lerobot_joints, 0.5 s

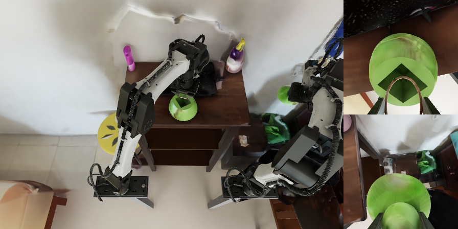R joints -35 83 70 -47 -13 -21, 317 -422 173, 54 -9 -84, -18 -98 0, 39. L joints -37 125 120 -84 -1 -19, 344 1 125, 2 1 -100, -30 -95 -1, 42. Camera -124 32 844, 46 2 -89, 1 -100 -2
{"right_j1.pos": -34.7, "right_j2.pos": 82.6, "right_j3.pos": 69.6, "right_j4.pos": -46.6, "right_j5.pos": -13.2, "right_j6.pos": -20.6, "right_grip.pos": 41, "left_j1.pos": -36.5, "left_j2.pos": 125.2, "left_j3.pos": 120.5, "left_j4.pos": -84.4, "left_j5.pos": -1.1, "left_j6.pos": -18.8, "left_grip.pos": 45}

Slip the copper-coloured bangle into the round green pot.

{"right_j1.pos": -34.7, "right_j2.pos": 82.6, "right_j3.pos": 69.6, "right_j4.pos": -46.6, "right_j5.pos": -13.2, "right_j6.pos": -20.6, "right_grip.pos": 0, "left_j1.pos": -35.9, "left_j2.pos": 128.7, "left_j3.pos": 119.8, "left_j4.pos": -83.5, "left_j5.pos": 0.5, "left_j6.pos": -17.6, "left_grip.pos": 41}
